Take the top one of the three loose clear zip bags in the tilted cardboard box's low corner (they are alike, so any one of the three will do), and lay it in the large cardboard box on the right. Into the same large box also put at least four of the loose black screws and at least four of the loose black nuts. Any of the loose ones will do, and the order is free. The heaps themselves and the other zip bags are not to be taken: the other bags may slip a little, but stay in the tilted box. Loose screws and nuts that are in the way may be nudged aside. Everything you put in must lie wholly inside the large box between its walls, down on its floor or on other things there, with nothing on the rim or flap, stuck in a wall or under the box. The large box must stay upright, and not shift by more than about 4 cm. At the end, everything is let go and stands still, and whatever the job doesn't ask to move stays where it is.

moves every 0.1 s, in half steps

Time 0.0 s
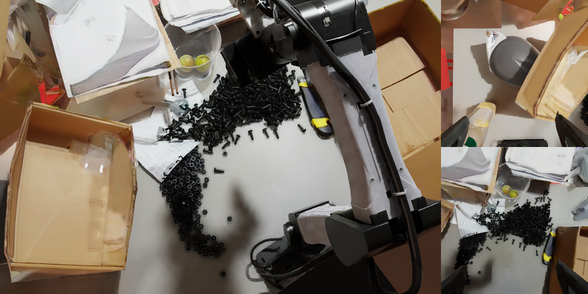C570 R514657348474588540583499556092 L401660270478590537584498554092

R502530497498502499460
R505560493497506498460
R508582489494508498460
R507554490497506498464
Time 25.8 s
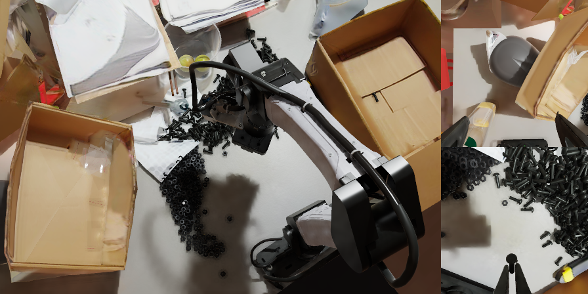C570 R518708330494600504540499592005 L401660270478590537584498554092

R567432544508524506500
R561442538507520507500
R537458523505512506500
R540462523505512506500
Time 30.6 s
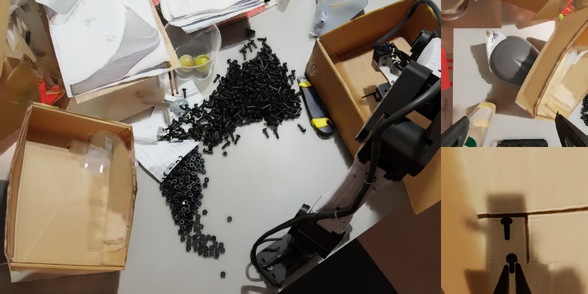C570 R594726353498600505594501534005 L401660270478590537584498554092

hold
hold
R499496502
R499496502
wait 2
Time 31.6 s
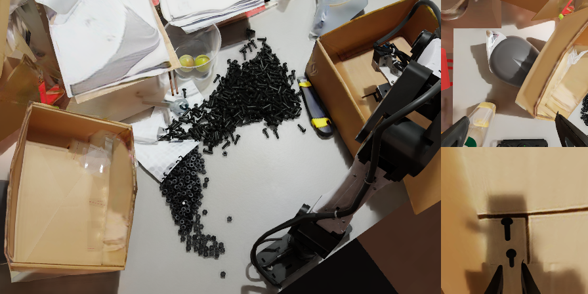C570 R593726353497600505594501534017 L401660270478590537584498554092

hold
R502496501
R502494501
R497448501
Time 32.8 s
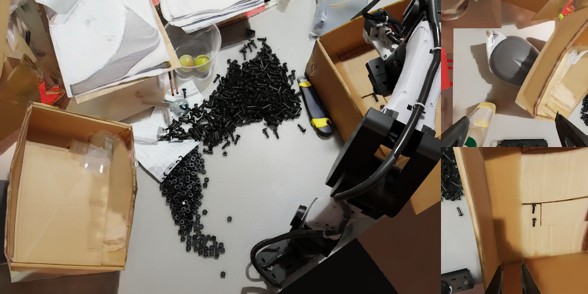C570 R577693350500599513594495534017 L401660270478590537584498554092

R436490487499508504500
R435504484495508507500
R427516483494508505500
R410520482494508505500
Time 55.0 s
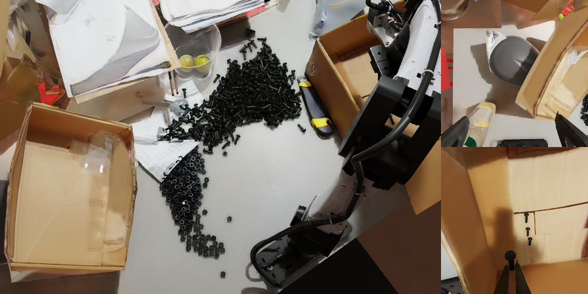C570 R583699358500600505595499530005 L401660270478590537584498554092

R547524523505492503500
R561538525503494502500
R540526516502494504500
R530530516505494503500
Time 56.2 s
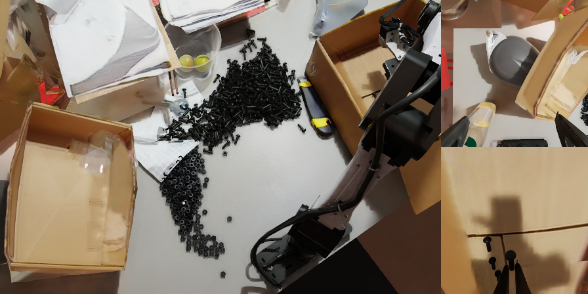C570 R597720364500600505594498534005 L401660270478590537584498554092

R496524495
R496522495
R496522495
R497522493
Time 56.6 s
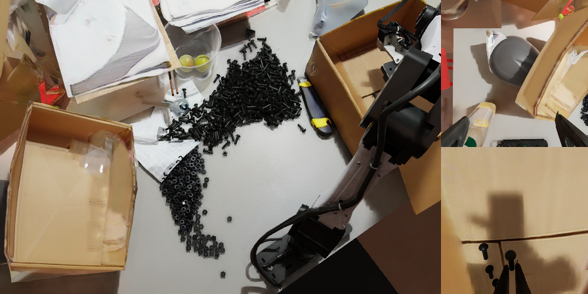C570 R597723364500600505594498534005 L401660270478590537584498554092

R497522493
R496514495
R496508495
R496504495
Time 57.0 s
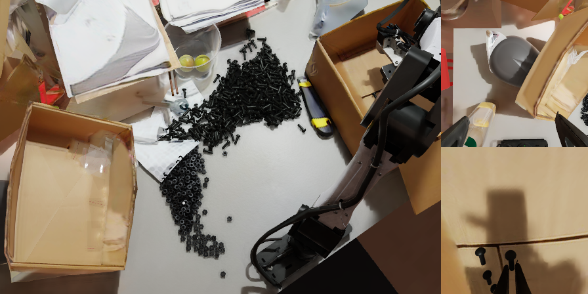C570 R597725364500600505594499534005 L401660270478590537584498554092

R496504495
R495504497
R495504497
R497502498
R497502498
hold
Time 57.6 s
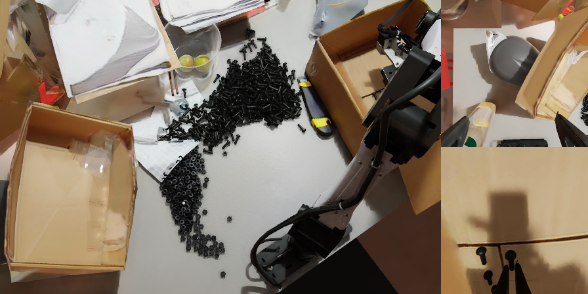C570 R597725364497600505594501534005 L401660270478590537584498554092

hold
hold
hold
hold
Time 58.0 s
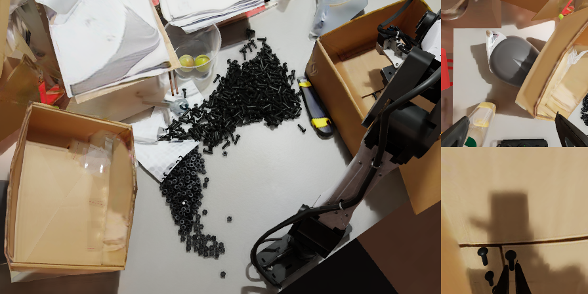C570 R597726364497600506594501534005 L401660270478590537584498554092

R500498500499500497515
R500498500499500497515
R500498500498500499509
hold
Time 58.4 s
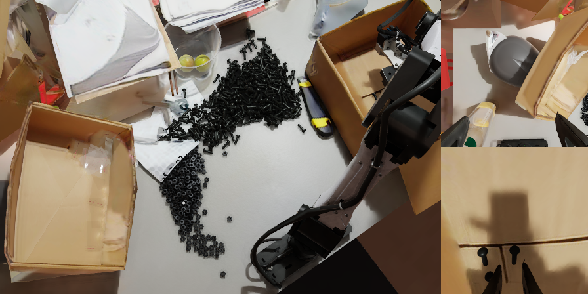C570 R597726363497600506594501534019 L401660270478590537584498554092

hold
hold
R496450499
R491402499
R479366502506502495500
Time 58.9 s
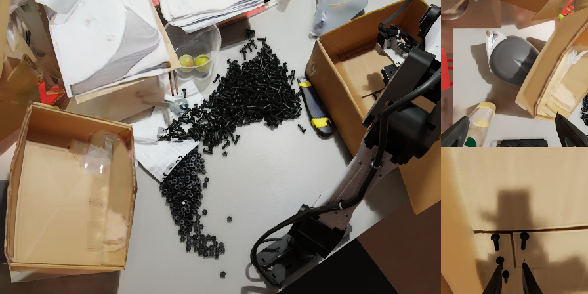C570 R595720361494600500594506534019 L401660270478590537584498554092

R469346506515504489500
R437352495518504488500
R416370488517506490500
R409410480512506494500
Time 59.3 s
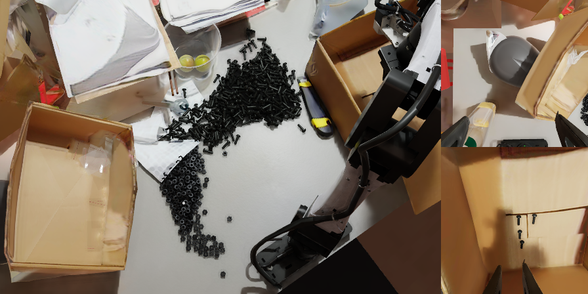C570 R585698359498600507594499534019 L401660270478590537584498554092

R410446472507508497500
R414472467503508499500
R436482473502508501500
R436486473502508501500
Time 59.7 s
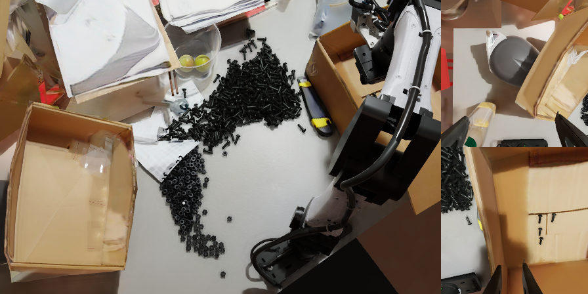C570 R572694356498600509594498533019 L401660270478590537584498554092

R430492468500508500500
R415494465499508502500
R436492473502508501500
R439498472502510501500
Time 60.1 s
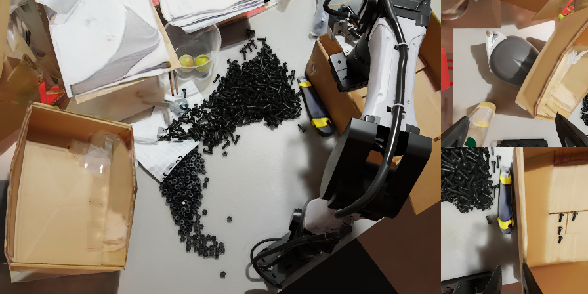C570 R561694351497600508595500532019 L401660270478590537584498554092

R431506469499510502500
R418510467500508500500
R440504478503508499500
R443508480503510499500
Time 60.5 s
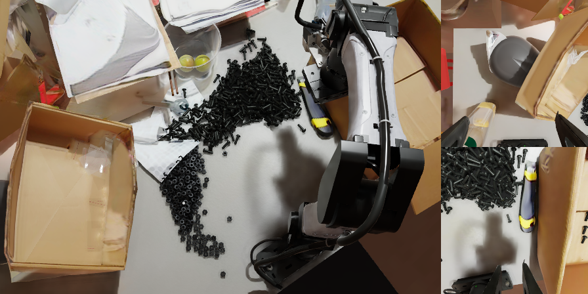C570 R549696346496600506595501532019 L401660270478590537584498554092

R437514478503512499500
R425520472500510500500
R446512477502510501500
R449516479503512499500
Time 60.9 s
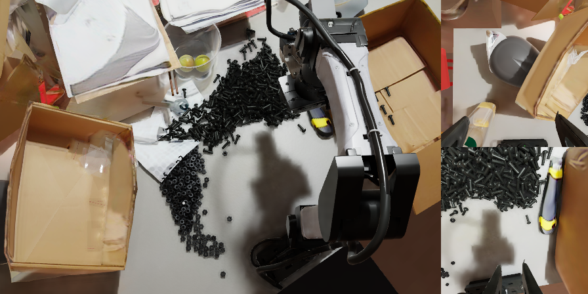C570 R538700343496600505595502531019 L401660270478590537584498554092

R440524478503512499500
R427530471503510499500
R448520476503512499500
R452522479503512499500
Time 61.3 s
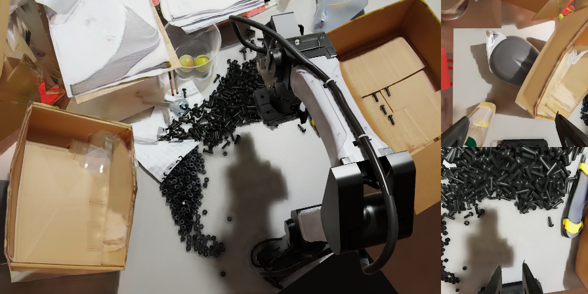C570 R528705339496600505595503530019 L401660270478590537584498554092

R446528480503512499500
R435538474501510498500
R454528478501512498500
R456534479501512498500
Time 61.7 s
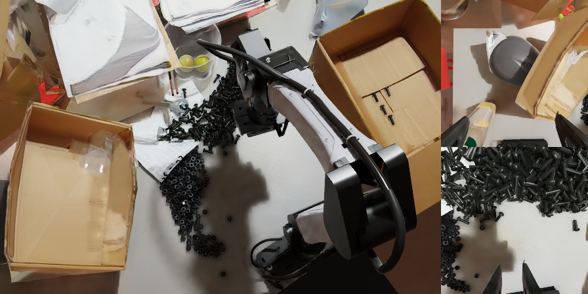C570 R518710336495600506596503529019 L401660270478590537584498554092

R453544480501512498500
R447552475499510497500
R460544477498510496500
R473540483499510497500
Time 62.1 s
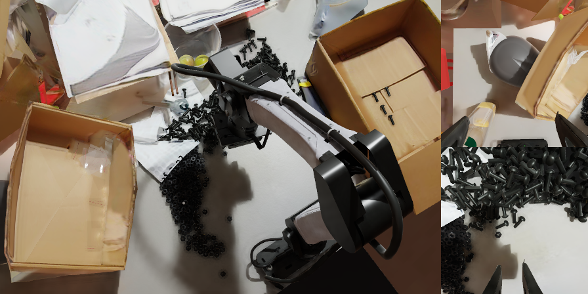C570 R509717332495600506596503528019 L401660270478590537584498554092

R481538489502508497500
R485540490501506496500
R488536489498506496500
R491528492
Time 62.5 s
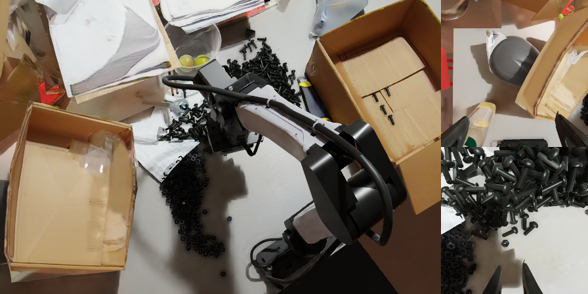C570 R506723331496600505596503526019 L401660270478590537584498554092

R493522493
R493520493
R493520493
R493520493
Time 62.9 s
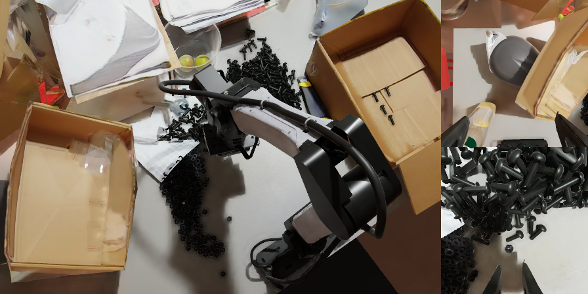C570 R505726331496600505597503525019 L401660270478590537584498554092

R493518493
R496514495
R499508497
R501506498
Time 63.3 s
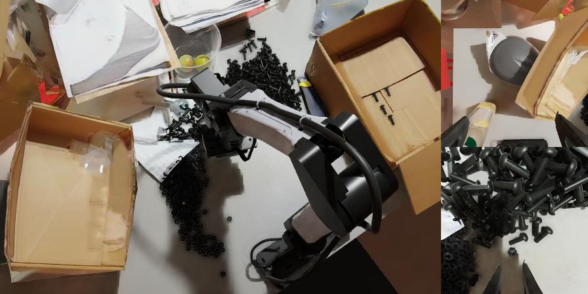C570 R504727330496600505597503525019 L401660270478590537584498554092

R501504498
R501504498
R501504498
R501504498
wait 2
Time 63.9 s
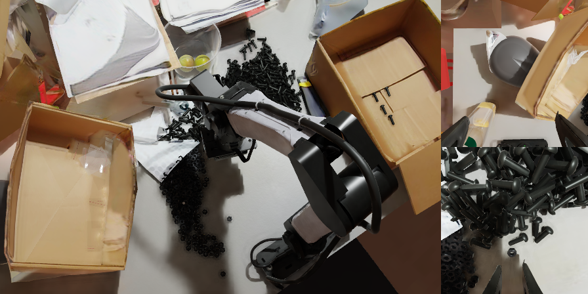C570 R504728330497600505597502525019 L401660270478590537584498554092

hold
hold
R498508499
R497514501498498499500
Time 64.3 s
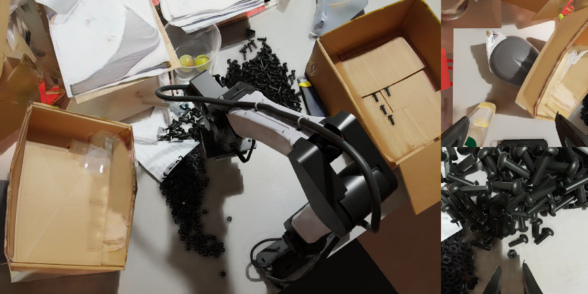C570 R504729330497600506597502525019 L401660270478590537584498554092

R498518499
R498514499497500498500
R498512499
R499514502497500498500
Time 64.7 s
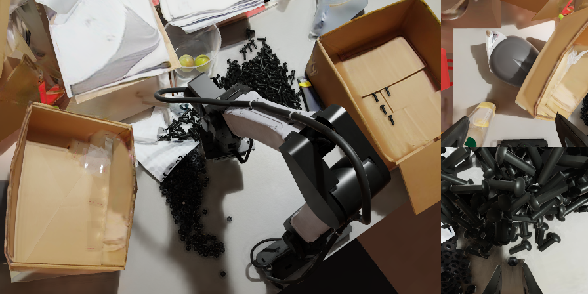C570 R503731330498600504597501525019 L401660270478590537584498554092

R499514502
R500510500
hold
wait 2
R499502502498500499495
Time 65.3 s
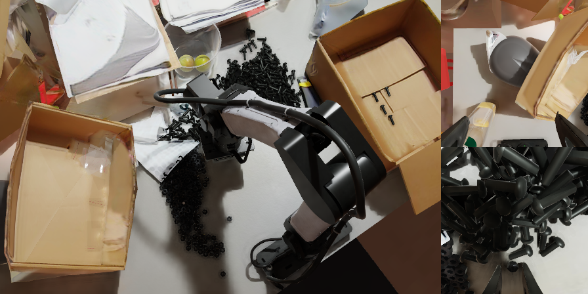C570 R504733330499600503597500525018 L401660270478590537584498554092

R499502502498500499495
R499502502500500500492
R497502501499500502493
R496502499497500501495
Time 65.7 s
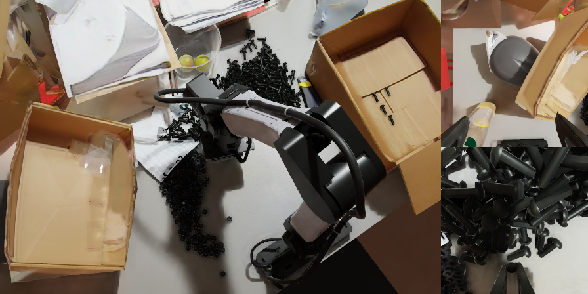C570 R504733331500600504597499525009 L401660270478590537584498554092

R497502498497498501495
R497502498497500501495
R497502498497500501495
R497502498497500501506
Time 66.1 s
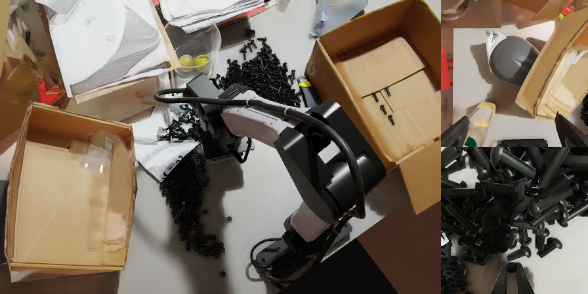C570 R504733331500600504597499525009 L401660270478590537584498554092

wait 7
R493492503502500504500
R491480506504500508500
R509442511504498508500
R527402517504498508500
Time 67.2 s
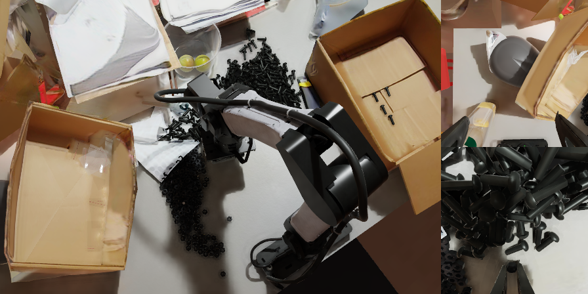C570 R506730329501600502597499525009 L401660270478590537584498554092

R549378534509498508500
R562378551514494512500
R581394549510490510500
R591404544509486508500
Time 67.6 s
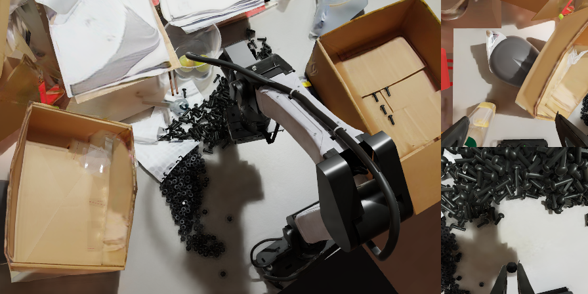C570 R519713335500600503598499521009 L401660270478590537584498554092

R584418541510484507500
R574428534510482507500
R569436531509482504500
R544452521508484506500
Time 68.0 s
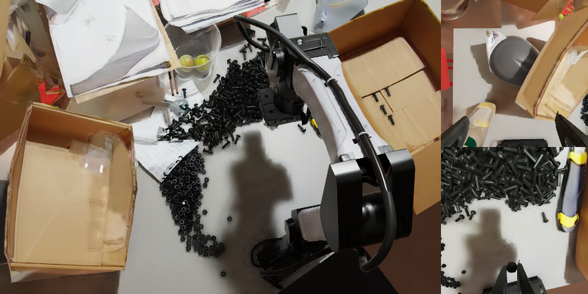C570 R532705339499600504597500523009 L401660270478590537584498554092

R546454522509486504500
R557454520509488504500
R572450526509490504500
R551460518508488503500
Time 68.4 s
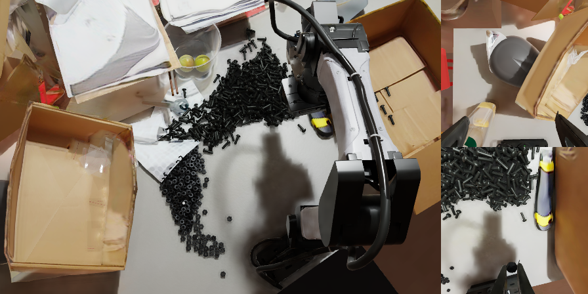C570 R542700342499600506597499524009 L401660270478590537584498554092

R551466518505488503500
R561466518505488503500
R576462524508490503500
R552468517508490503500
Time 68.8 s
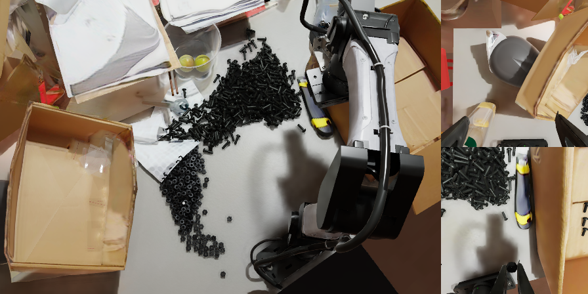C570 R553697345499600507597499525009 L401660270478590537584498554092

R552472517506488502500
R562474516506488502500
R578474520507490500500
R554476513507490500500
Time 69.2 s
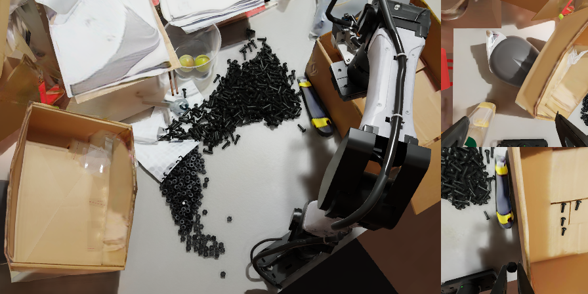C570 R564695348500600508596498527009 L401660270478590537584498554092

R554480513506490502500
R565484516504490501500
R582486518504492501500
R555486512504490501500
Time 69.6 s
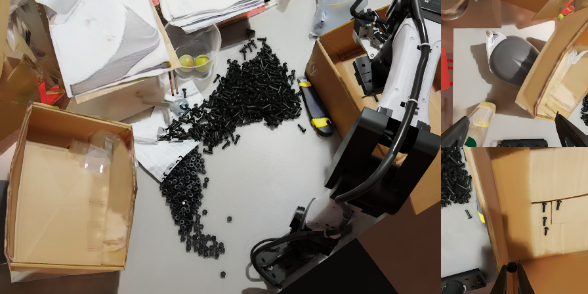C570 R575695350500600507596498528009 L401660270478590537584498554092

R555494512504490501500
R563500515504490501500
R580508514503492502500
R558502511503492502500
